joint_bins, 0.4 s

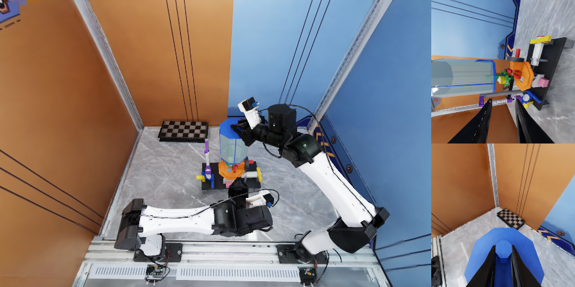R joints 36 87 104 -37 -11 -2, 339 -15 437, 65 69 -32, 73 -68 -1, 22. L joints -85 90 78 -43 -68 28, 189 -29 275, 94 -12 -31, -32 -11 -94, 37. Camera -131 52 897, 64 1 -77, 1 -100 -1

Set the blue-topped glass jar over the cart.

128 124 115 136 127 127 0 128 128 128 128 128 128 99
